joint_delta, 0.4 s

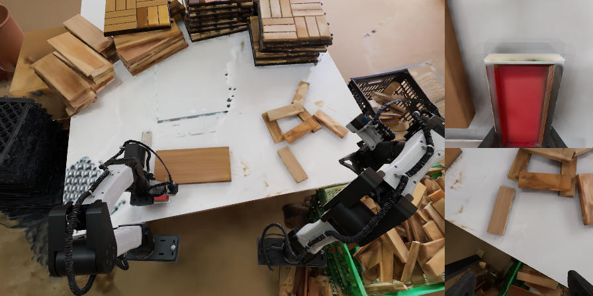R joints -50 94 87 -84 -34 -92, 254 -388 208, 41 38 -83, 66 -75 -1, 84. L joints 5 73 31 -48 0 90, 163 245 22, 0 0 -100, -100 -9 0, 42. Camera -92 -32 871, 47 3 -88, 3 -100 -2

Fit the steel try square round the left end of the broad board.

R500500500500500500499 L500515481532500501514
